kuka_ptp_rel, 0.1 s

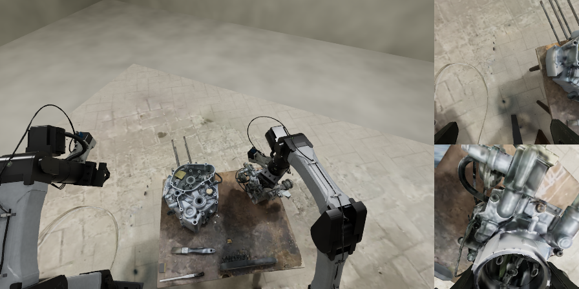R joints 19 117 114 -81 -5 -34, 385 -193 164, 7 12 -99, 80 -60 -2, 65. L joints 12 78 99 -83 6 12, 283 384 308, 48 0 -88, -2 -100 -1, 92. Camera -48 -13 893, 63 2 -78, 6 -100 2

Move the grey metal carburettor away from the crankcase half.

R: PTP_REL {A1 1.15, A2 -4.41, A3 -5.56, A4 1.35, A5 0.63, A6 3.88}
R: GRIP(45.4)
